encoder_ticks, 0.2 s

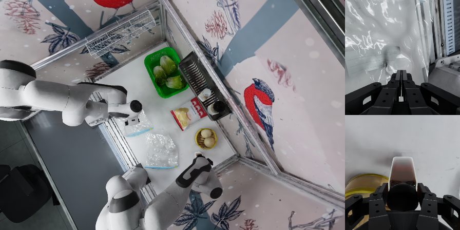R joints 9 8 -26 -137 35 140 21, 485 -406 121, 11 30 -95, -93 36 1, 42. L joints -35 -15 -2 -162 -10 120 30, 175 141 119, -44 16 -88, -86 22 47, 1. Camera 430 -113 1177, 4 8 -100, 86 -51 0
2148,2139,1752,485,2450,3640,2287,42,1653,1875,2024,200,1939,3414,2391,1

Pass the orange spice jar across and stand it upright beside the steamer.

2141,2184,1766,490,2497,3666,2233,2,1653,1875,2024,200,1939,3414,2391,0
